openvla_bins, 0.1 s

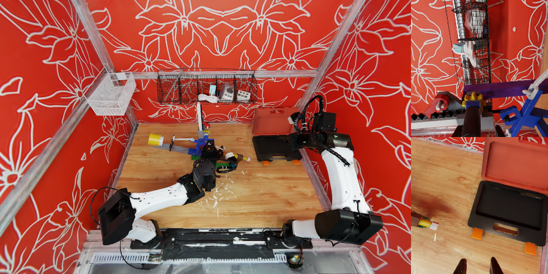R 381 10 764, -19 -2 98, 96 -22 18, 20. L 16 34 733, 4 -76 65, -8 64 76, 29. Camera 881, -1 -65 -76

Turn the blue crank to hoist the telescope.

128 128 128 128 128 128 54 127 135 122 128 133 125 80
